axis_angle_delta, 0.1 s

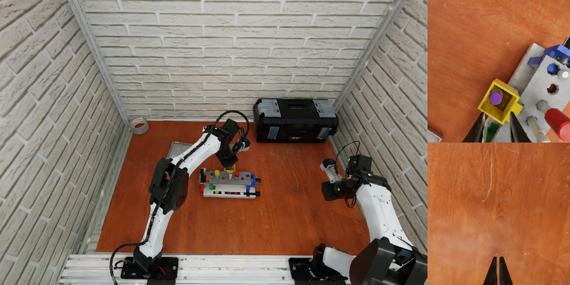R 248 -363 133, 36 7 -93, 17 -99 -1, 3. L 394 5 113, 15 -28 -95, -88 -47 0, 27. Camera -118 80 895, 62 0 -78, 0 -100 1

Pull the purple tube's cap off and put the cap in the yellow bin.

right position: 0.0 0.0 0.0; rotation: 0.06 1.00 0.08 0.1; gripper: 0.3
left position: 0.3 1.5 3.5; rotation: -0.43 -0.44 0.79 2.3; gripper: 2.7
